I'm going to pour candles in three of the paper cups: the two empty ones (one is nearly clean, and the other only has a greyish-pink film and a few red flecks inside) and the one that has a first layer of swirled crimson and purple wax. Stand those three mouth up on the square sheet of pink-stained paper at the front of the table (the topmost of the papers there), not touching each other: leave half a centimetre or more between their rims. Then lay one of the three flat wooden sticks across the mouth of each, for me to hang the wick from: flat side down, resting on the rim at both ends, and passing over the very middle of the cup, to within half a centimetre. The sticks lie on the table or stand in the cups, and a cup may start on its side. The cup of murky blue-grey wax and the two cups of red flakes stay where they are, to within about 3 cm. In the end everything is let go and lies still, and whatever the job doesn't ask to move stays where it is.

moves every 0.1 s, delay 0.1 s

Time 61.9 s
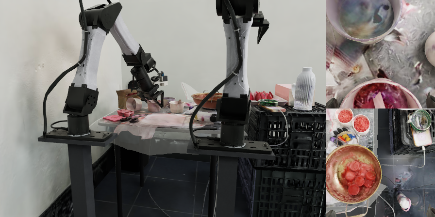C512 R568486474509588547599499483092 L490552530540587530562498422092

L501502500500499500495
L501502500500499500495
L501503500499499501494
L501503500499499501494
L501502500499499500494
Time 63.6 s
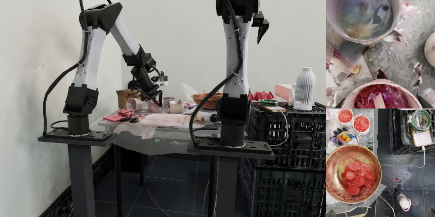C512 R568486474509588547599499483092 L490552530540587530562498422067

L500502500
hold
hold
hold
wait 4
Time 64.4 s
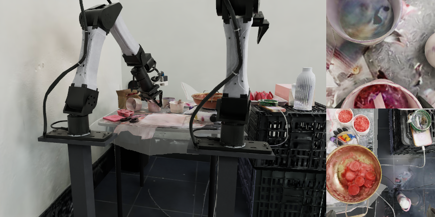C512 R568486474509588547599499483092 L490552530540586530563498422067

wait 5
L501490497501499500500
L501479495502499499500
L503457492505499497500
L504436489507499495500
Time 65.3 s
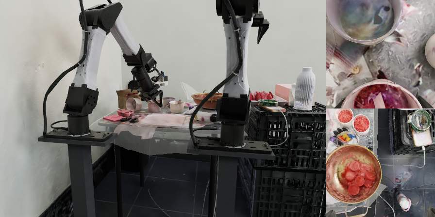C512 R568486474509588547599499483092 L490552529539587530563498423068

L511435483508499495500
L516445478507499495500
L519461471505499497500
L517475466502498498500
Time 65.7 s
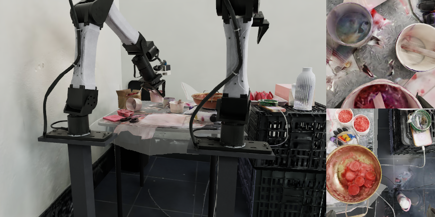C512 R568486474509588547599499483092 L494539522542585532562499422068

L515480464502497498500
L514481464502496498500
L509480477503496498500
L509481479503496497500
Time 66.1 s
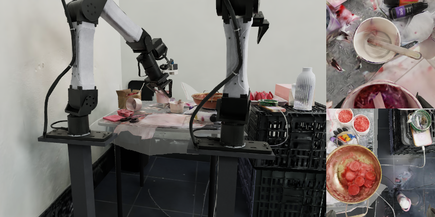C512 R568486474509588547599499483092 L501538508542586530561498421068

L510484475503496498500
L514485466502497498500
L510482478503497497500
L509486480503496496500
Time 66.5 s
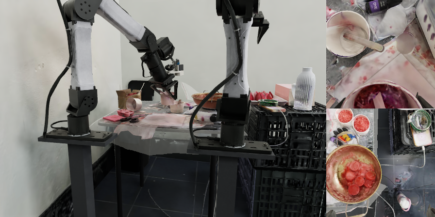C512 R568486474509588547599499483092 L506538498541586530560499420068

L509491477503495497500
L512493475502496497500
L509497484502496496500
L505500494503496496500
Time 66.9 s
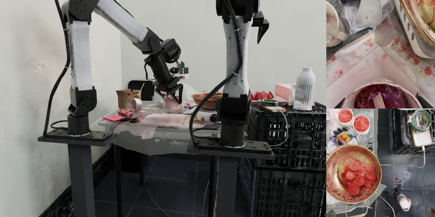C512 R568486474509588547599499483092 L510541488540587529561499421068

L502503497503496497500
L502501498502497498500
L501501500502498498500
L501502503
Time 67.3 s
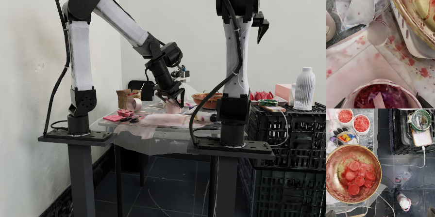C512 R568486474509588547599499483092 L511544486541586531562498422068

L500504502
L500504502
L500503502
L500502503
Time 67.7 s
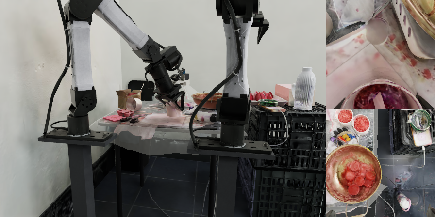C512 R568486474509588547599499483092 L511547486541586531563498422068

L500502503
L500500503
L501497503
L501495503
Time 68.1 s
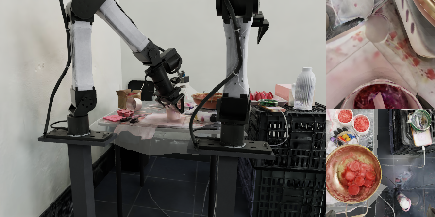C512 R568486474509588547599499483092 L511550486541586531563498422068

L501494503
L501494503
L501494503
L502493503
L502493503
L502493503
L502493503
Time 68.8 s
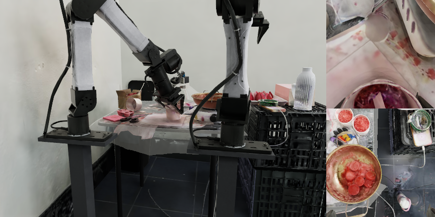C512 R568486474509588547599499483092 L511550486541586531563498422068

L502493503
L502493503
L502494503
L502494503
L502494502
L502494502
L502494502
L502494502
L502494502
L502494502
L502494502
L502494502
L502494502
L502496502
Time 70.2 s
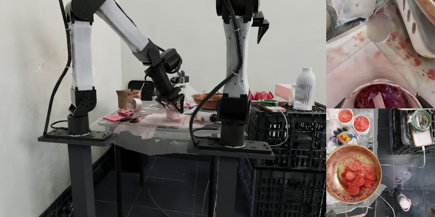C512 R568486474509588547599499483092 L511549486541585532563499423068

L502497502
L502497502
L502497502
L503500501499500500500
L503503500
L504504500
L502508499498501502500
L501511499498501503500
L502511499498501503500
L501513498497501503500
L500515498497501504500
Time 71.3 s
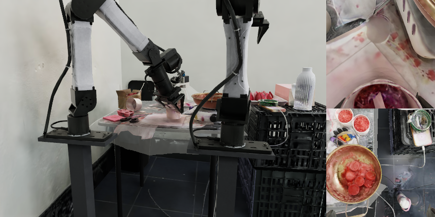C512 R568486474509588547599499483092 L511549486541586532563499423068

L500514498497501503500
L500515498497501504500
L500516498497501504500
L500515498497501504500
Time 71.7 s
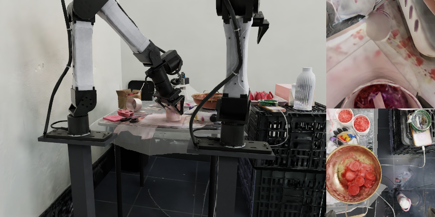C512 R568486474509588547599499483092 L511551486539587531563499423068

L500515498497501504500
L500500500500500500500
hold
hold
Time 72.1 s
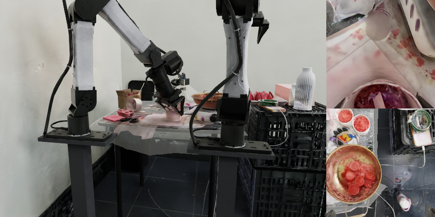C512 R568486474509588547599499483092 L511552486539587531563499423068

hold
L500501500500500500520
L500501500500500500520
L500501500500500500510
hold
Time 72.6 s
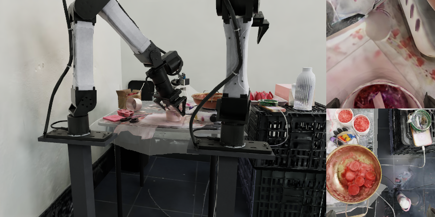C512 R568486474509588547599499483092 L511552486539587531563499423087

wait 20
L501492500501500498500
L502482501503500496500
L501469500502497496500
L499460499501494496500
L499446499499487498500
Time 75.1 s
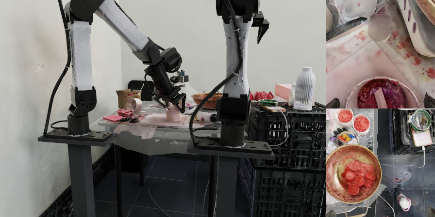C512 R568486474509588547599499483092 L510548485539586532564499424087

L501433500498482498500
L504433512498478497500
L506440522498475497500
L507460535497476498500
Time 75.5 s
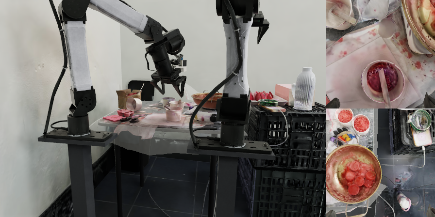C512 R568486474509588547599499483092 L508530485531589533576498435087

L509479543496478500500
L505494544495480502500
L505501543495482503500
L506504544496483502500
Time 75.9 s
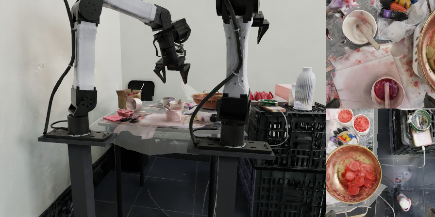C512 R568486474509588547599499483092 L510523496523591535588497452087

L506506544496483502500
L504515540496483503500
L504519535496483503500
L501517526497486502500
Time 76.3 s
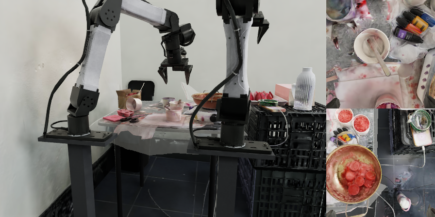C512 R568486474509588547599499483092 L512526509515593534594497467087

L499517521497488502500
L499515517497489502500
L499516516498490502500
L498515513498492502500
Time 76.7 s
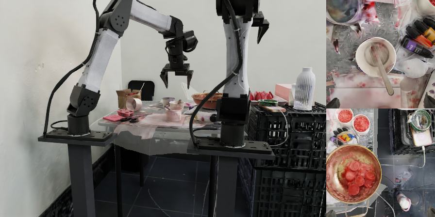C512 R568486474509588547599499483092 L512531514509594532597498477087

L497513511498493502500
L498510512499493501500
L498510511499494501500
L497511510499494502500
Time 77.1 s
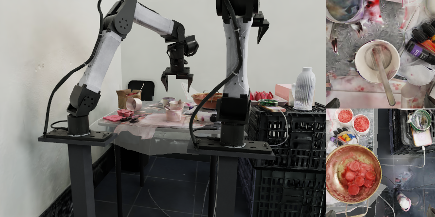C512 R568486474509588547599499483092 L512535516507595530598499483087

L498510510499495501500
L498509510500495501500
L498509510500495501500
L498507510500496501500
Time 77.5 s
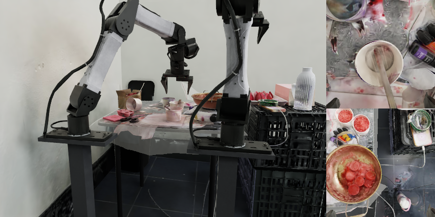C512 R568486474509588547599499483092 L512537516505595529599499486087

L498506509500497501500
L498504509
L499503509
L499504509
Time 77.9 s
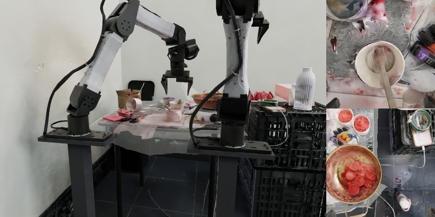C512 R568486474509588547599499483092 L512538516505596529599499487087

L499503509
L499503509
L499503509
L499503509
L499504508
L499504508
L498504506
L499502506
L499502506
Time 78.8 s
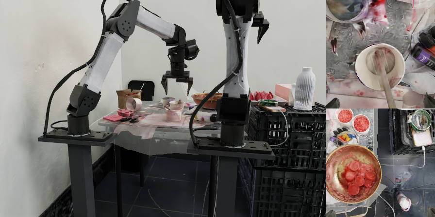C512 R568486474509588547599499483092 L512538517504595529599499488087

L499502506
L499502505
L499502505
L499502504
L499501503
L499501503
L499501503
L499501503
L499501503
L500501503
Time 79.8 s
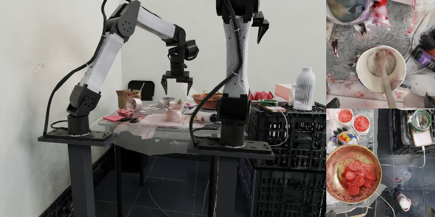C512 R568486474509588547599499483092 L511539518504595530599500488087

hold
hold
hold
hold
